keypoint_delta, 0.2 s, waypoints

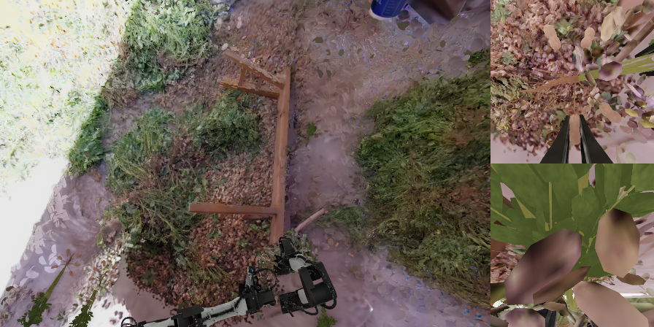R 144 1440 130, -42 91 -7, 16 0 -99, 30. L 16 1389 50, -7 89 45, 99 10 -5, 13. Camera 1520, 0 89 45, 100 0 0

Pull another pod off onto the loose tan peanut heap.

R501501501502499470492499529 L497500479496501498505502498
